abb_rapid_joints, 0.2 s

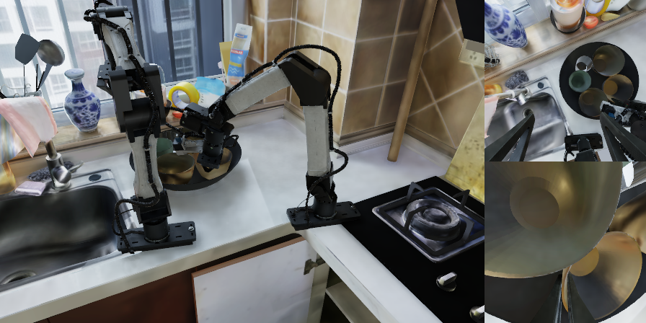R joints 60 99 64 -37 13 -14, 220 69 261, 35 14 -93, 90 -34 28, 8. L joints 12 77 98 -83 6 18, 280 271 503, 47 -1 -88, -12 -99 -5, 93. Camera -756 150 898, 83 -16 -53, -19 -98 0
T_ROB_R: MoveAbsJ [60.0,99.1,63.9,-37.0,13.5,-13.6], vmax, fine, tool0;
T_ROB_R: g_MoveTo 7.7;
T_ROB_L: MoveAbsJ [12.3,77.3,97.7,-82.9,6.4,18.4], vmax, fine, tool0;
T_ROB_L: g_MoveTo 92.6;

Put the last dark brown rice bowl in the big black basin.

T_ROB_R: MoveAbsJ [60.1,98.5,64.4,-38.0,13.5,-13.5], vmax, fine, tool0;
T_ROB_R: g_MoveTo 20.2;
T_ROB_L: g_MoveTo 94.0;
